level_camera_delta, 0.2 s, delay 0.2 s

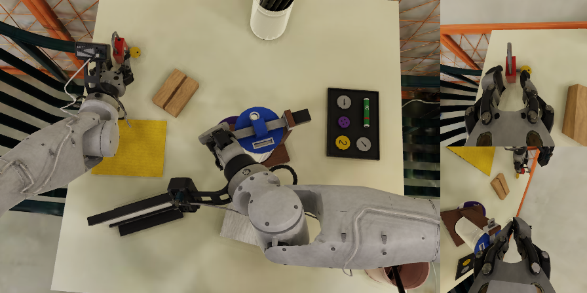R -17 703 194, -43 57 70, -29 -82 49, 0. L -250 875 432, 8 35 93, 100 0 -8, 34. Camera 915, 0 97 23, 100 0 0

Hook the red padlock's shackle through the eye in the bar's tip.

R500500500500500500500 L500505511500500501466
